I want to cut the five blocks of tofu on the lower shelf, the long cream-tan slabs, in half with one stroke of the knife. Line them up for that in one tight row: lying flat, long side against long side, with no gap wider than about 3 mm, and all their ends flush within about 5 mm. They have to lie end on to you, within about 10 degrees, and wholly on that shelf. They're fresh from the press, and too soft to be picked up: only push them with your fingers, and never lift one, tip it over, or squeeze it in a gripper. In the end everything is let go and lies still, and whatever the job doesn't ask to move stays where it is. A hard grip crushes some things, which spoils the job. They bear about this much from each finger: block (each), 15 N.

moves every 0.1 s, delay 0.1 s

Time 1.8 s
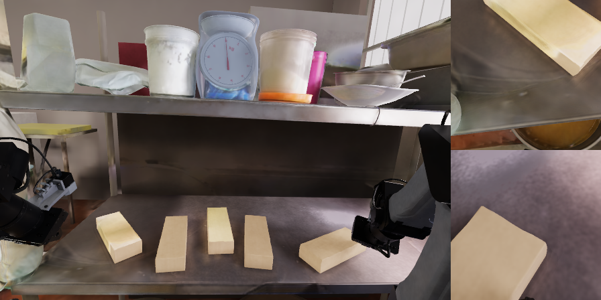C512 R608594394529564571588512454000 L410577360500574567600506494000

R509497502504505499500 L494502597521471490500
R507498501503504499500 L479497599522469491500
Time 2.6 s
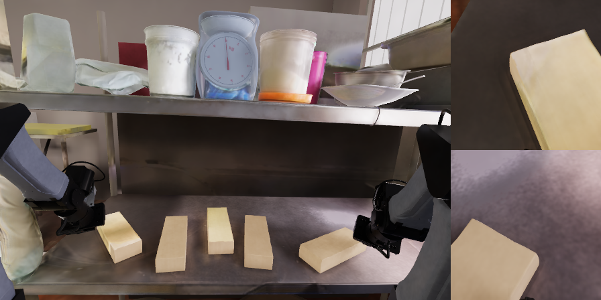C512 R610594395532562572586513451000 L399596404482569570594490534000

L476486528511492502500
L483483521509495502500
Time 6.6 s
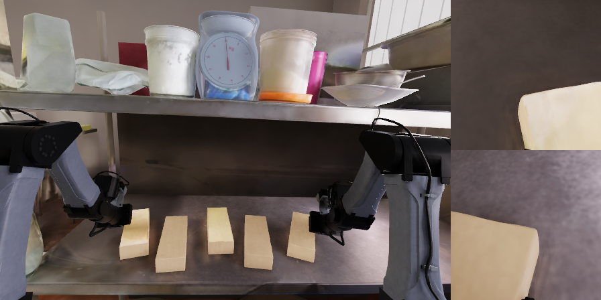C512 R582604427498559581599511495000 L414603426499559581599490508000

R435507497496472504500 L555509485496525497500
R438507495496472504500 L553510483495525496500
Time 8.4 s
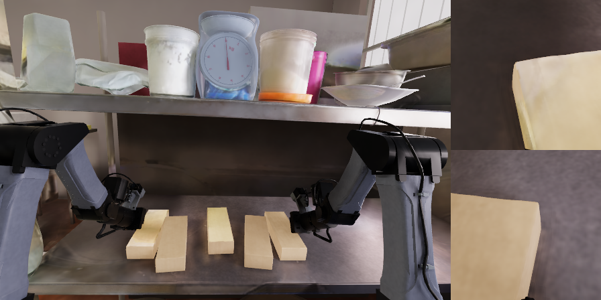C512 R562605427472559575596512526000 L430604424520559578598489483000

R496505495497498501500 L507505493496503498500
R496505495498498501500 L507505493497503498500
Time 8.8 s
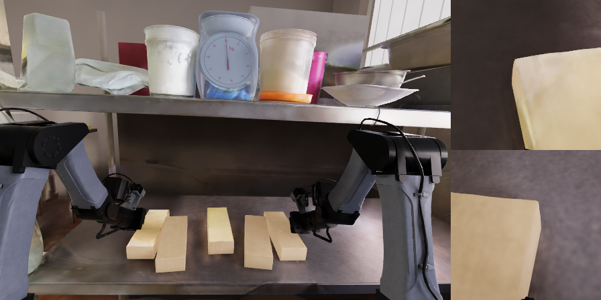C512 R561605427470560575595513527000 L430605424521560577598488483000

R499505496 L505503494497502499500
R499505496 L505503494497502499500
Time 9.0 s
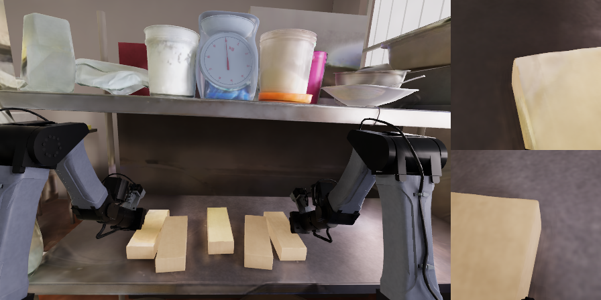C512 R561605427470560574595513528000 L430605424521560577598488483000

R489505497 L514503496498502498500
R480505497498499501500 L523504497498502498500
R472505496 L532504498498502497500
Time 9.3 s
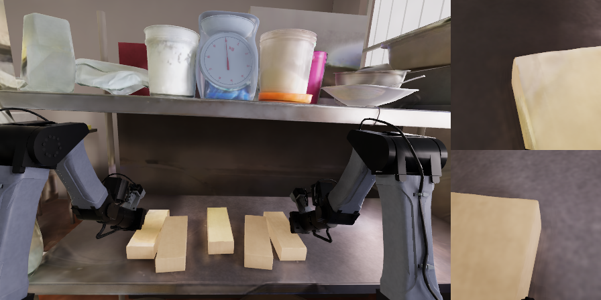C512 R560605427470560574595513528000 L430605424521560577598488482000

R467505496498498502500 L538503499498502497500
R465505495498498503500 L536502500499501496500
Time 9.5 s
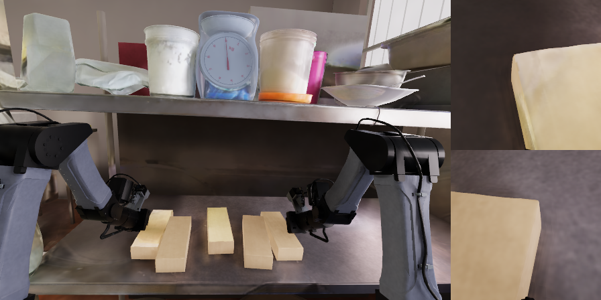C512 R557605427470560574595512529000 L435605423523561576597488480000

R467504495498497503500 L531501503500500496500
R470504495498498503500 L528499505500499496500
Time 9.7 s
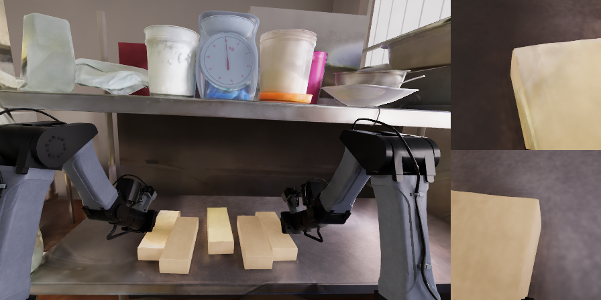C512 R552605426468560573594513531000 L441606422525562574597487477000

R471504496499498503500 L527498507501499496500
R471503496499498504500 L527497508501499496500
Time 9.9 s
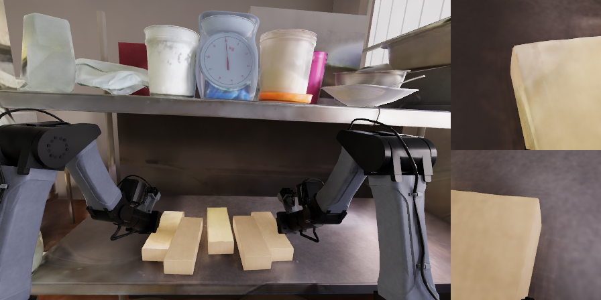C512 R549605426467560573594513532000 L445606421526562574596487477000

R471503496499498504500 L528496509502499496500
R471503496499498504500 L527495510502498496500
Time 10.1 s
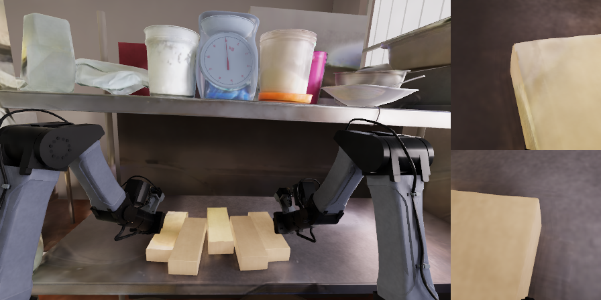C512 R546605426466560572593513533000 L448607421527563573596487476000

R472503496499498504500 L527494511503498496500
R467503489498496504500 L533493508503500495500
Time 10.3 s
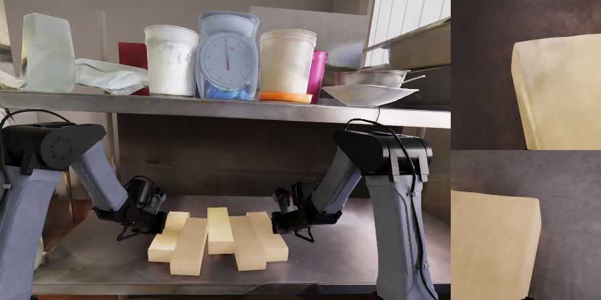C512 R545605426466560572593513533000 L449607421526563573596487477000

R462503482498495505500 L539493506503502493500
R459504466497491506500 L545492490502506492500
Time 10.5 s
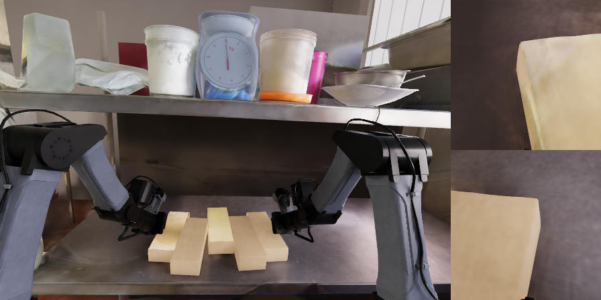C512 R545605426466560573594513533000 L448607421523564574597489479000

R456505450496488507500 L551493474502510490500
R457506439495487508500 L553493461501513490500
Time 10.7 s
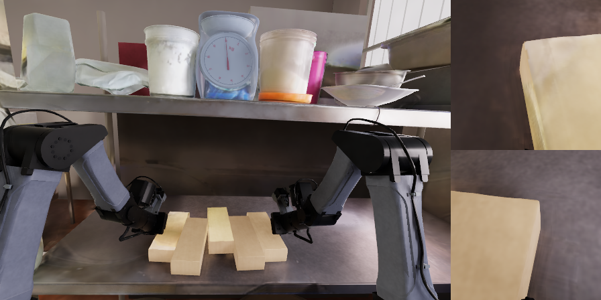C512 R545604425469559575595510531000 L448607420521564574598491481000

R457507432493484509500 L551493452500514489500
R459506432492483510500 L548491451500516490500
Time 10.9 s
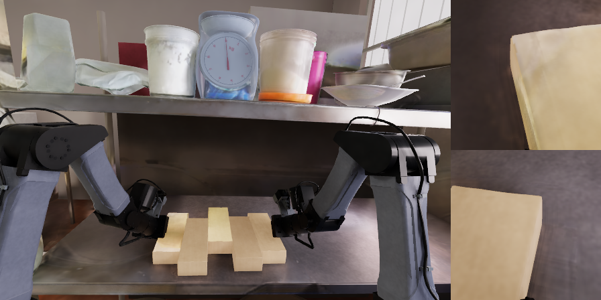C512 R545604421472558577595508529000 L450608416519563575598491483000

R500500500500500500500 L500500500500500500500
R500500500500500500500 L500500500
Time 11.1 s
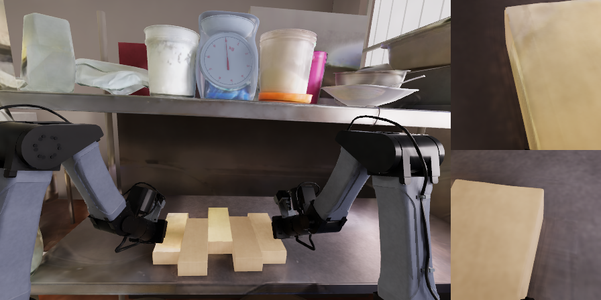C512 R545604418472558577595508529000 L450608410518564575598491484000

R498501512 L503499504
R498501510 L503497504
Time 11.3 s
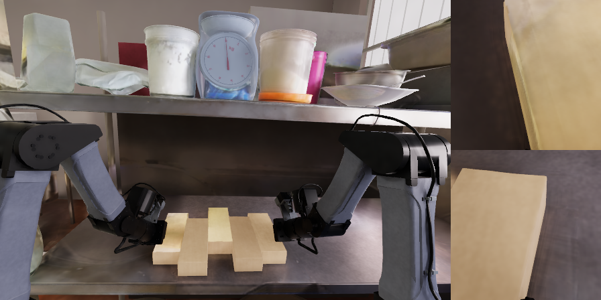C512 R545604416472558576595508529000 L450608410518565574598491484000

R501496504 L503497504
R500496509 L503498504
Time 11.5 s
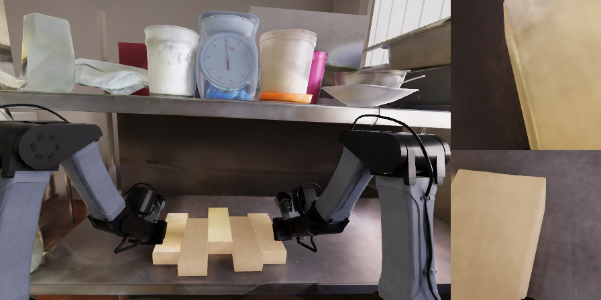C512 R545604417472559576595509529000 L450608410518565574598491484000

R500496509 L503497504
R500496508 L503497504
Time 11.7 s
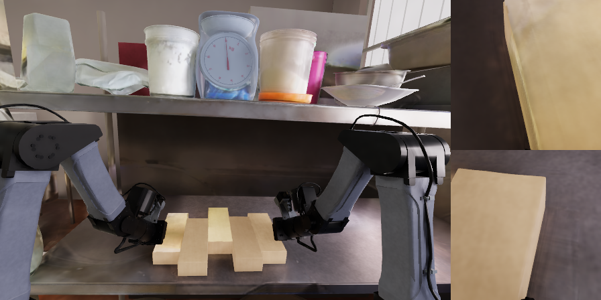C512 R545605417472560575595509529000 L450608410518565574598491484000

R500495507 L503497504
R500494507503499501500 L503497504
